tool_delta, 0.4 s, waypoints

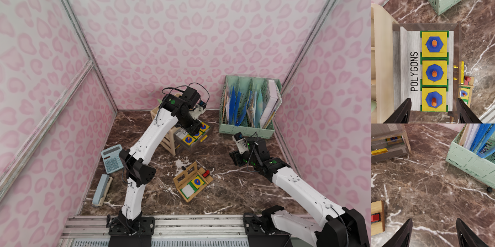R 252 734 418, -24 71 67, 91 -7 40, 63. L 24 611 477, 27 92 28, 73 -1 -69, 61. Camera 887, -1 77 64, 100 1 0

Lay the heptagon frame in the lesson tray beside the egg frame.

R500500500500500500501 L472498505500491500501
